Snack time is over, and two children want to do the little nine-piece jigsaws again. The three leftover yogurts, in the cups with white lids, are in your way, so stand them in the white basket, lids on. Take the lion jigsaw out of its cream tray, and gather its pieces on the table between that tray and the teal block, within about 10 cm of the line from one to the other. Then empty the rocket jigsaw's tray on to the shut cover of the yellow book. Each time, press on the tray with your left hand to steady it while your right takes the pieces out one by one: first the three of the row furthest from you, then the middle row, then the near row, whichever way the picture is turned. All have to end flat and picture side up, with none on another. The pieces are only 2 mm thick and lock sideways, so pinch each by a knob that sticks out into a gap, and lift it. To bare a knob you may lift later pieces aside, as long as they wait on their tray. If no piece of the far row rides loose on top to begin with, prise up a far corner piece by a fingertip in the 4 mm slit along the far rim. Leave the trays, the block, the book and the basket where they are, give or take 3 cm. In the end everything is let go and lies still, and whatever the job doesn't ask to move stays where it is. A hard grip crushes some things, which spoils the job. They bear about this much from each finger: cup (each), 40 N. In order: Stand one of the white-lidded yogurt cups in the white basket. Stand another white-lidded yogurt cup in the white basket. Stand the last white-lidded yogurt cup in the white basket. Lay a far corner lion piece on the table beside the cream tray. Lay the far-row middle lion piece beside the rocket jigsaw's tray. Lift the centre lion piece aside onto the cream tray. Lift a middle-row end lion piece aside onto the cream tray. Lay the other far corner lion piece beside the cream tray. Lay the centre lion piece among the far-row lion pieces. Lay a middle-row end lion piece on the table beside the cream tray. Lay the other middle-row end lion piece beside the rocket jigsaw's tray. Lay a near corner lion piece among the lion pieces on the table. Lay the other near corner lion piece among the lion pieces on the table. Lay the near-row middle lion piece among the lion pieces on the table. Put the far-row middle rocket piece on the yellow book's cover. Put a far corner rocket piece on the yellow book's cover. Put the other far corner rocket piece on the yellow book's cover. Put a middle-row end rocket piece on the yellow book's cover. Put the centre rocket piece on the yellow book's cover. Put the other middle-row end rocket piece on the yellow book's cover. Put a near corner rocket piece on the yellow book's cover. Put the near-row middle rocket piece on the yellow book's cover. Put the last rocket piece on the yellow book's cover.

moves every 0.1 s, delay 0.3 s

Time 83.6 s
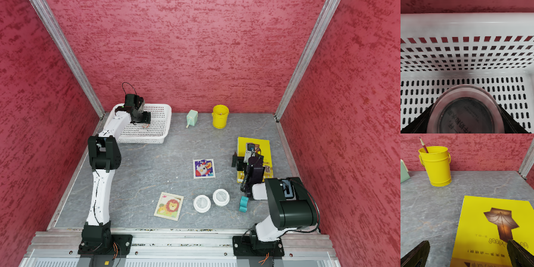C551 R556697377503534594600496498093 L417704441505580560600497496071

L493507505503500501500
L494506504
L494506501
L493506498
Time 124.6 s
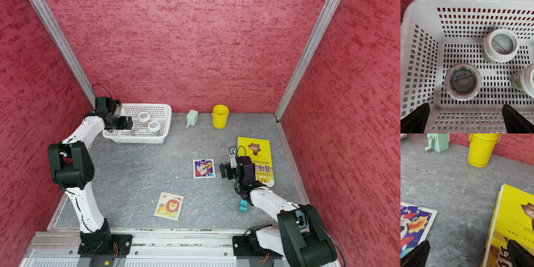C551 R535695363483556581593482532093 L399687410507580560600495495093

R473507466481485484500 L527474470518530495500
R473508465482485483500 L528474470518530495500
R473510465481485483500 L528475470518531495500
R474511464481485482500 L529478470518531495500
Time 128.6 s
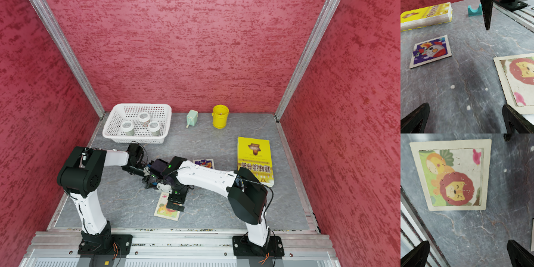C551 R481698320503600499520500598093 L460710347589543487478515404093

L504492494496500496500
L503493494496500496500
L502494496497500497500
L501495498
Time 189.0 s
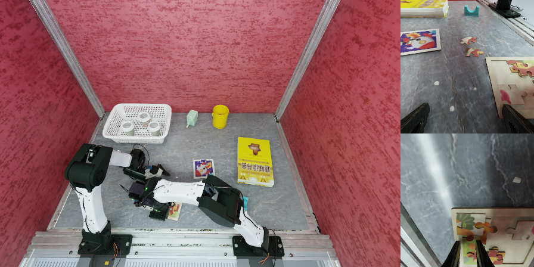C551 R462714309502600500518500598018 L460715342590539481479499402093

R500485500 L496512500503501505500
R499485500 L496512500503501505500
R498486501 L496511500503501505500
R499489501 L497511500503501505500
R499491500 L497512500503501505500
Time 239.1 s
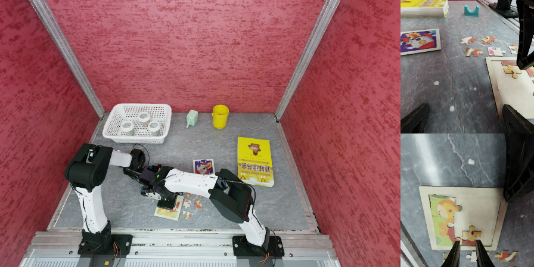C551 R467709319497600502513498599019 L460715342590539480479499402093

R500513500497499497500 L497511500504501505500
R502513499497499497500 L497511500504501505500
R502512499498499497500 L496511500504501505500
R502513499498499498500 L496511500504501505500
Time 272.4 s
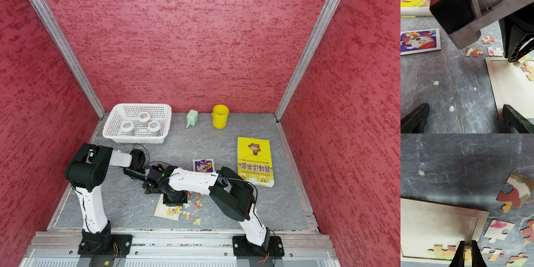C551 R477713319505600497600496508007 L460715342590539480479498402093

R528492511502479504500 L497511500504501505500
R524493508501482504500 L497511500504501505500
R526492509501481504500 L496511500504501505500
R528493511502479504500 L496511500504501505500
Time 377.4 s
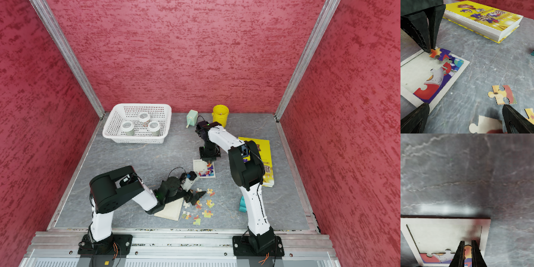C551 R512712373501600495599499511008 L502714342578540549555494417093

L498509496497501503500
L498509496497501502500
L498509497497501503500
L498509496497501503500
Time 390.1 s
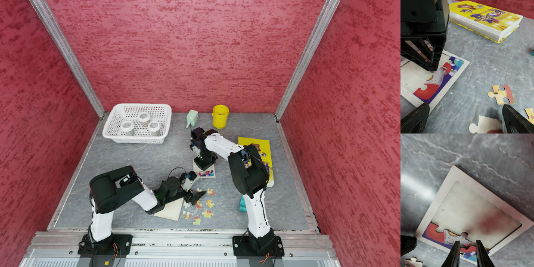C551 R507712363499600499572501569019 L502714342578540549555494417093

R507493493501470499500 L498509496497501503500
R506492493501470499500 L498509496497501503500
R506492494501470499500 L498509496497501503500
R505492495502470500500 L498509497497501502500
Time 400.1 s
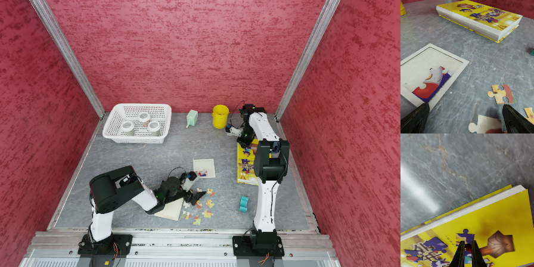C551 R560700392502600503556497583008 L502714342578541548555494417093

R513526500494506501500 L498509497497500503500
R510528499494505501500 L498509497497500503500
R508525499495504501500 L498509497497501502500
R507521500496503501500 L498509498497500502500
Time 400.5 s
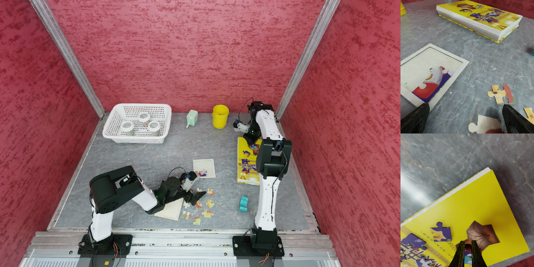C551 R567701395502600502563497578008 L502714342578541548555494417093

R505518500497502501500 L498509498497500503500
R505517500497502501500 L498509497497501503500
R505517500497502501514 L498509497497500503500
R505517500497502501511 L498509497497501503500
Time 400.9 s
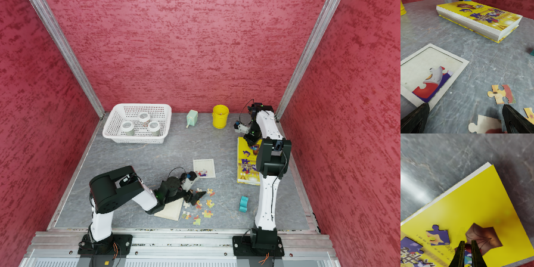C551 R568703395502600501564499577008 L502714342578540548555494417093

R504515500497501501507 L498509497497501503500
R502511501 L498509498497500503500
R500504502 L498509497497501503500
R499499503 L498509497497501503500
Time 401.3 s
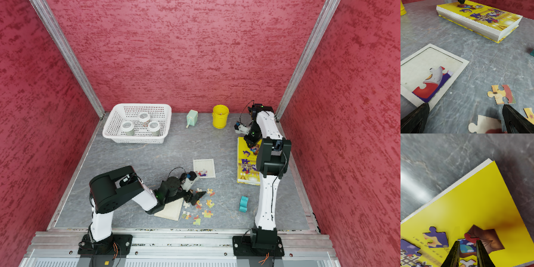C551 R569706394501600498565501576019 L502714342578540548555494417093

R499496502 L498509497497500503500
R499494501 L499509497497501503500
R498489500 L498509497497501502500
R498486497 L498509498497500502500
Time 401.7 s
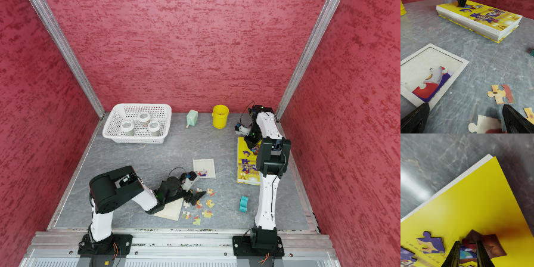C551 R569707395501600498565501576019 L502714342578541548555494417093

R498489494 L499509497497501502500
R498495492497500501500 L499509497497501502500
R498500491496500501500 L499509497497501502500
R498501492496500501500 L499509497498500502500
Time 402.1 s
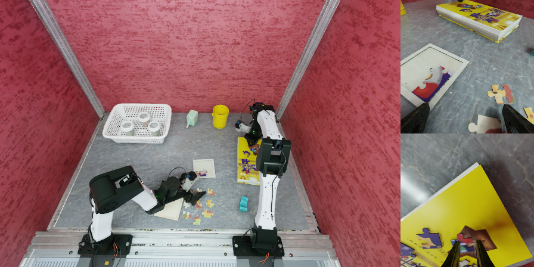C551 R569702397502600501565498576019 L502714342578541548555494417093

R498501492497500501500 L499509497498500503500
R498501493497500501500 L498509497498500503500
R499501494 L497509499497500503500
R499501495 L497509499497500503500
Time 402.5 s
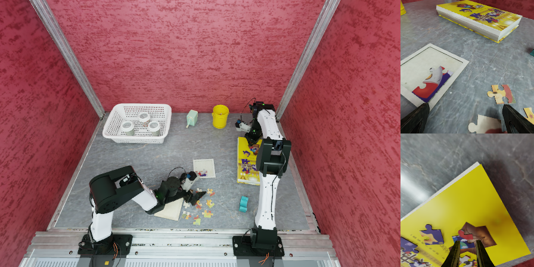C551 R569702396501600500565499576019 L502714342578540548555494417093

R499501496 L497509499497500503500
R500501497 L498509497497500503500
L498509497497500503500
L498509497498500503500
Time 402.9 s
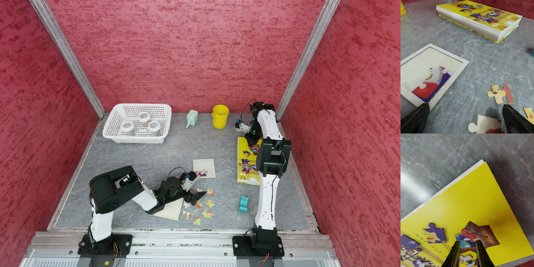C551 R569702395501600498565501576019 L502714342578540548555494417093

L498509498498500503500
R500498501 L497509499498500503500
R500498501 L497509499498500503500
R500498501 L497509499497500503500
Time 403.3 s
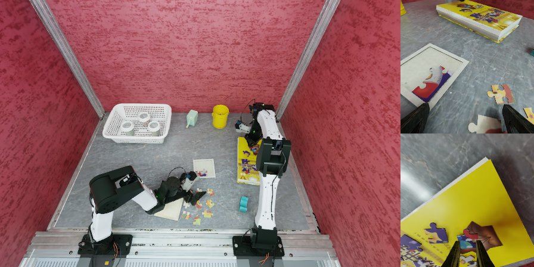C551 R569703395501600497565502576019 L502714342578541548555493417093

R500498501 L498509498497500503500
L498509498497500503500
L498509497497501503500
R486498495501505500500 L498509497497500503500
R473498488501510500500 L498509497498500503500
R462497483501514500500 L498509497498500503500
R467488494505510500500 L498509499498500503500
R465484499508512500500 L497509499498500503500
R465486497508515500500 L497509499497500503500
R460490490506517500500 L498509498497500503500
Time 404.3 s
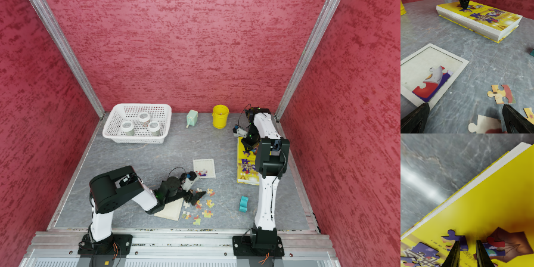C551 R561706388500600491572506569019 L502714342578541548555493417093

R469490496506513500500 L498509498498500503500
R466490497507513500500 L498509497498500503500
R465490495507515500500 L498509498498500503500
R460491489506518500500 L497509499497500503500
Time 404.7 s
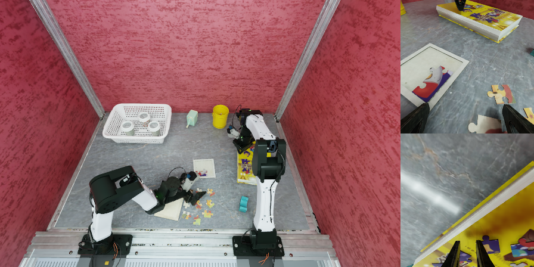C551 R551705383500600492580504560019 L502714342578541548555493417093

R468490495506513501500 L497509499497500503500
R466489495506514501500 L498509498498500503500
R466490494506516501500 L498509497498501503500
R460491489505518501500 L498509498498500503500
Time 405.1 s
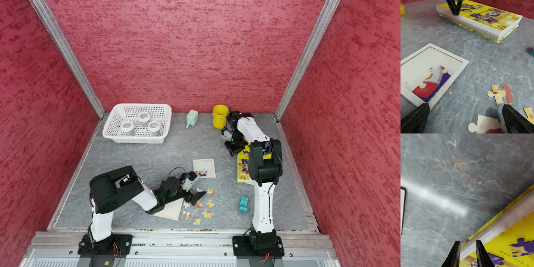C551 R540705379500600493587503549019 L502714342578541548555494417093

R467491493506513501500 L498509498497500503500
R466491493506513501500 L498509497497500503500
R466491492506516501500 L498509498497500503500
R461491489506518501500 L498509498497500503500
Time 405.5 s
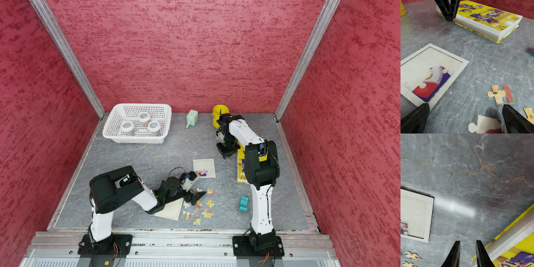C551 R530704375500600494593503537019 L502714342578540548555494417093

R468491493506513501500 L497509498498500503500
R469497493506513501500 L498509498498500503500
R473503495506514501500 L497509498497500503500
R473507494505514501500 L497509498497500503500
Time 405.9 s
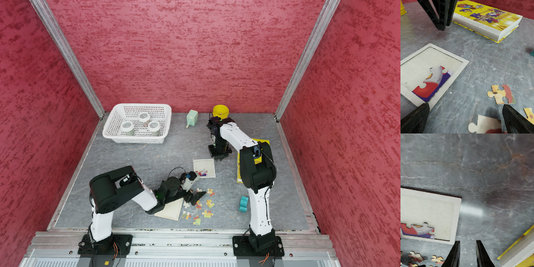C551 R520704370500600494597502525019 L502714342578540548555493417093

R473505496506511501500 L497509498498500503500
R479501501506508502500 L498509498498500503500
R484503503506506501500 L498509498498500503500
R488505503505505501500 L498509498497500503500
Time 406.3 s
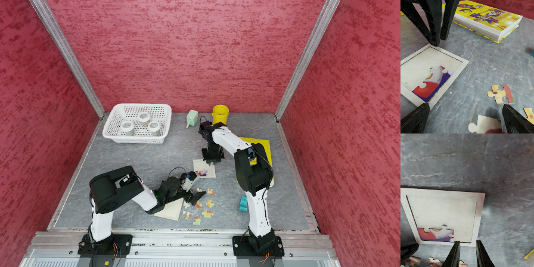C551 R513708366500600495599501513019 L502714342578541548555493417093

R488506502505503501500 L497509498497500503500
R488507501504502501500 L497509498497500503500
R489506502504501501500 L498509498497500503500
R489506502504501500500 L498509498497500503500
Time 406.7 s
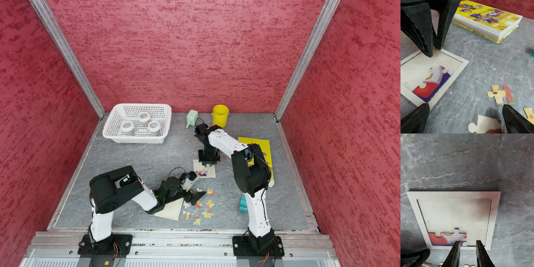C551 R509709365498600496600502507019 L502714342578540548555493417093

R490507501504501500500 L498509498497500503500
R490508501503501500500 L498509498497500503500
R492507501 L498509498498500503500
R494505503503500500500 L498509498498500503500
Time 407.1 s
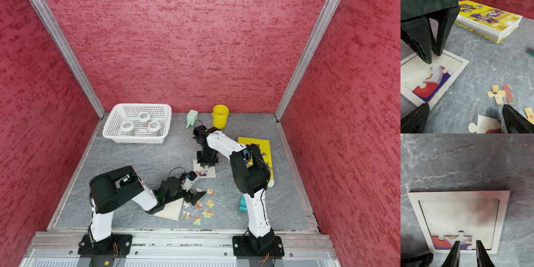C551 R507711365498600497600502505019 L502714342578540548555493417093

R495505502 L498509498497500503500
R495504502 L497509498497500503500
R495504502 L497509498498500503500
R495503502 L498509498498500503500
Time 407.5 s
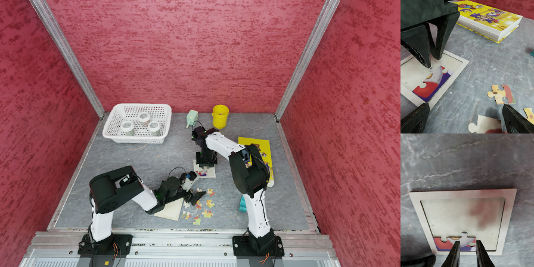C551 R507712364498600497600502504019 L502714342578540548555493417093

R496503502 L498509498497500503500
R499503502 L498509498497500503500
R501503501 L497509498498500503500
R502502501 L498509498498500503500
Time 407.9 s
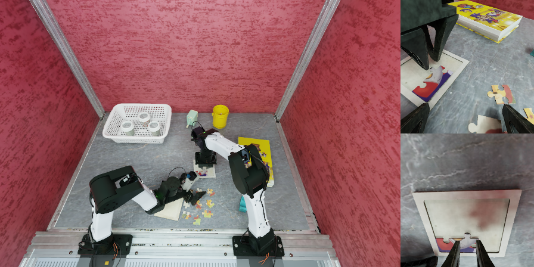C551 R505712364497600499600503505019 L502714342578541548555493417093

R502502500 L498509498497500503500
R502501501 L497509498497500503500
L497509499498500503500
L498509498498500503500
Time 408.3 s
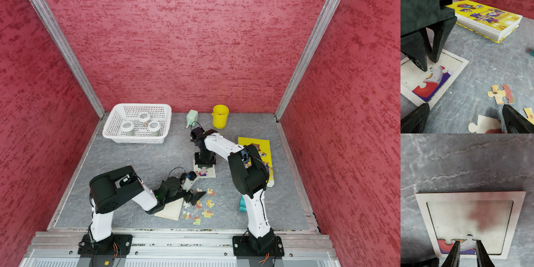C551 R505712364497600499600503505019 L502714342578541548555493417093

L498509498498501503500
L498509498498500503500
L498509498497500503500
R498499502 L498509497497501503500
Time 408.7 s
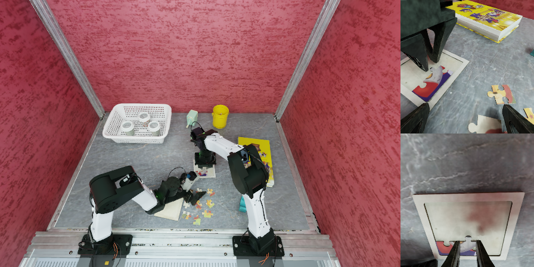C551 R506713364498600499600502505019 L502714342578540548555494417093

R497499504 L498509498497500503500
R497499504 L498509497497500503500
R497497505 L498509497497501503500
R497495505 L498509498497500503500
R497494505 L498509498497500503500
R497494505 L498509497497501503500
R498496504 L498509498497500503500
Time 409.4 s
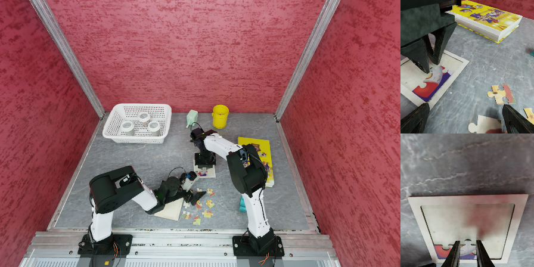C551 R506714364499600498600502505019 L502714342578540548555494417093

R499498501 L498509497497501503500
L498509497497501503500
L498509497497501503500
L498509497497501503500
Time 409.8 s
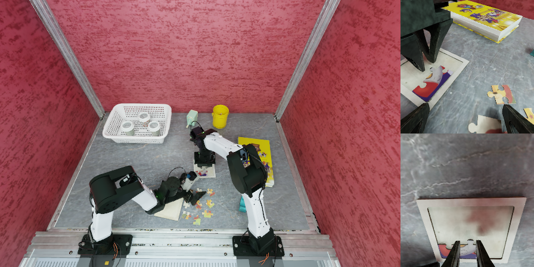C551 R505713366498600500600502505019 L502714342578541548555494417093

L498509497497501503500
L498509497497501503500
L498509497497501503500
R501499499 L498509497497501503500
R501499498 L499509497497501502500
R501499498 L498509497497501502500
R501499498 L498509497498501503500
R501499498 L498509497498501503500
R501499498 L498509497498501503500
R501499498 L498509497497501503500
R501499498 L498509497497500502500
R501499498 L498509497497500502500
R501500498 L498509497497500503500
R501500498 L498509498497500503500
R501499499 L498509498497500503500
R500498500 L498509498497500503500
R500497500 L498509498497500503500
R500497500 L498509498497500503500
R499497501 L498509498497500503500
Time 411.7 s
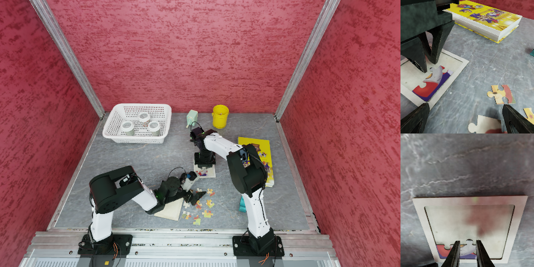C551 R505714365498600499600502505019 L502714342578540548555494417093

R499497501 L498509498497500503500
R499498501 L498509498497500503500
L498509498497500503500
L498509498497500503500
L498509498497500503500
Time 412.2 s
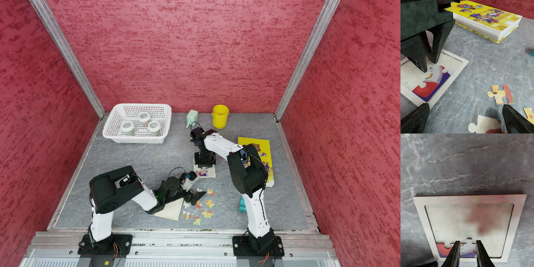C551 R505713365498600499600502505019 L502714342578540548555494417093

L498509498497500503500
R501504500499499499500 L498509498497500503500
R502508500498498499500 L498509498497500503500
R502510499498498498500 L498509498497500503500
R502513499497498498500 L498509498497500503500
R502513499497499498500 L498509498497500503500
R502513499497499498500 L498509498497500503500
R503513499497499498500 L498509497497500503500
R502513499497499498500 L498509498497500503500
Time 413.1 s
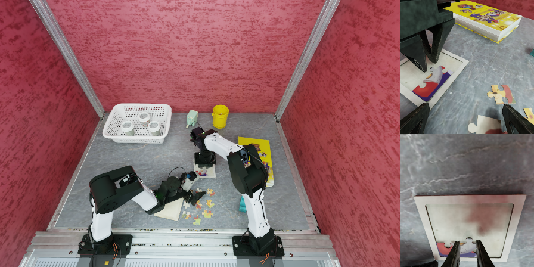C551 R505713365498600499600502506019 L502714342578540548555494417093

R502513499497499498500 L498509498497500503500
R503513499497499498500 L497509498497500503500
R502512499497499498495 L498509498497500503500
R502508500498500499495 L498509498497500503500
R501503501499500500492 L498509498497500503500
R501503500499500499493 L498509498497500503500
R500503500499500499495 L498509498497500503500
R500503499500500500495 L498509498497500503500
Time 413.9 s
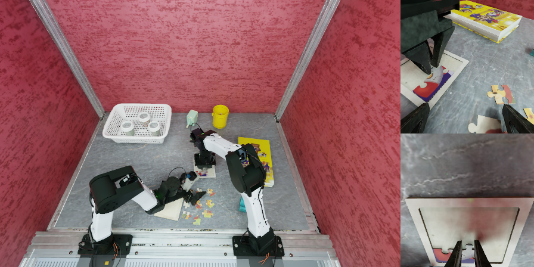C551 R505715365499600497600501507011 L502714342578540548555494417093

R501502500500501500495 L498509497497500503500
R501502500500501500495 L498509498497500503500
R500498499500500500505 L498509498497500503500
R500495500 L497509498497500503500
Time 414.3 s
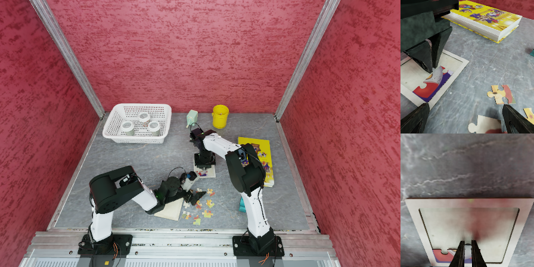C551 R505715365499600497600501507008 L502714342578540548555494417093

R500488500 L498509498497500503500
R500480501 L498509498497500503500
R499481500 L498509498497500503500
R499483501 L498509498497500503500
R500487500 L498509498497500503500
R500488500 L498509498497500503500
R499488501 L498509498497500503500
R499488502 L498509498497500503500
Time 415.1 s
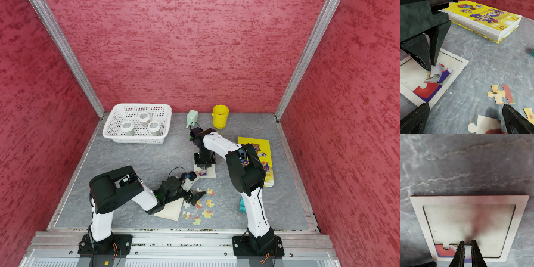C551 R506714364500600496600500507008 L502714342578540548555494417093

R499488502 L498509498497500503500
R499489502 L498509498497500503500
R499491501 L498509498497500503500
R499492501 L498509498497500503500
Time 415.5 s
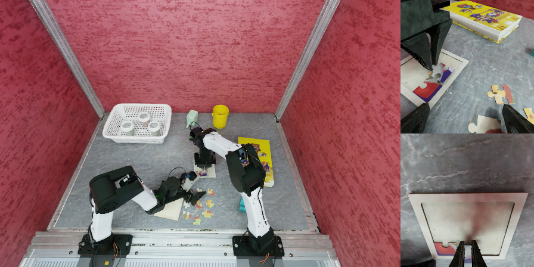C551 R506713364500600496600500507008 L502714342578540548555494417093

R499492502 L498509498497500503500
R499493502 L498509498497500503500
R499496502 L498509498497500503500
L498509498497500503500
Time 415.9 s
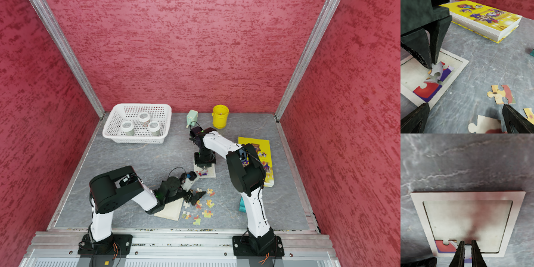C551 R506712364500600496600500507008 L502714342578540548555494417093

L498509498497500503500
L498509498497500503500
L498509498497500503500
L498509498497500503500
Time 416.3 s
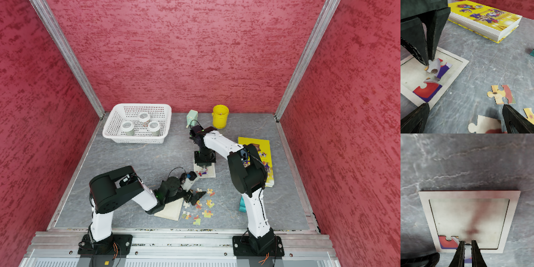C551 R505710365499600497600501507008 L502714342578540548555494417093

L498509498497500503500
L498509498497500503500
L498509498497500503500
L498509498497500503500
L498509498497500503500
R509488504500495500500 L498509498497500503500
R518475507500490500500 L498509498497500503500
R531476512500482500500 L498509498497500503500
R541482514500477500500 L498509498497500503500
R532490507499481499500 L498509498497500503500
R531496506499478499500 L498509498497500503500
R533497507499474499500 L498509498497500503500
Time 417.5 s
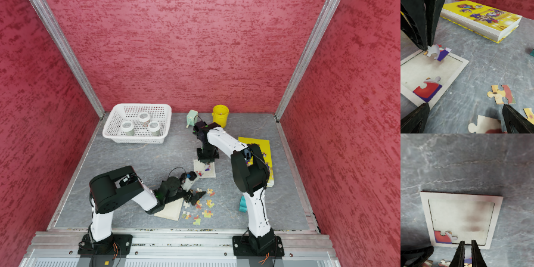C551 R512705369499600498598502518008 L502714342578540548555494417093

R525497505499478500500 L498509498497500503500
R531497508499478500500 L498509498497500503500
R534497510500475500500 L498509498497500503500
R525497507500479500500 L498509498497500503500
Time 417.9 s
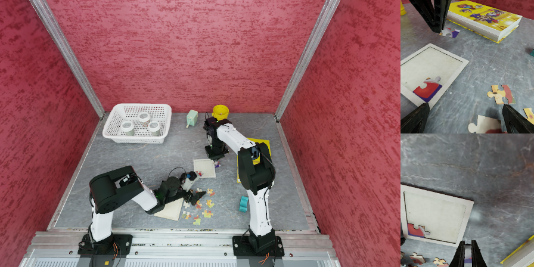C551 R522705372500600497593501537008 L502714342578540548555494417093

R530498509500478500500 L498509498497500503500
R532499511500475500500 L498509498497500503500
R525499508499479500500 L498509498497500503500
R530501509499478499500 L498509498497500503500
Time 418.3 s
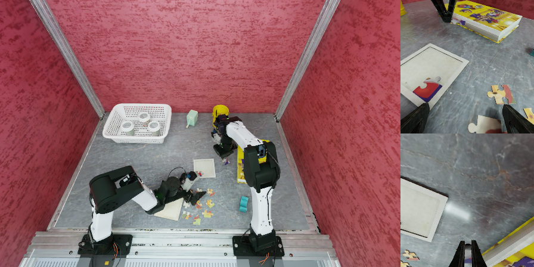C551 R532704376500600498585501553008 L502714342578540548555494417093

R533505509497475499500 L498509498497500503500
R525507505496479499500 L498509498497500503500
R530510507496478499500 L498509498497500503500
R533513506495475499500 L498509498497500503500
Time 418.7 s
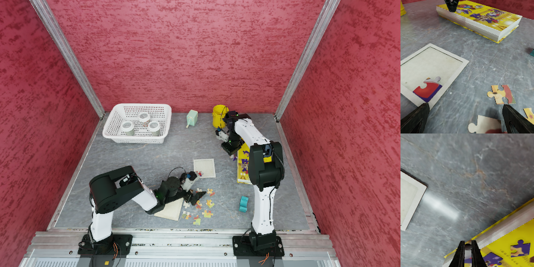C551 R541701380500600501572499569008 L502714342578540548555494417093

R525513504495479500500 L498509497497500503500
R529512506495478500500 L498509498497500503500
R532512506495475500500 L498509498497500503500
R523511504495480500500 L497509498497500503500
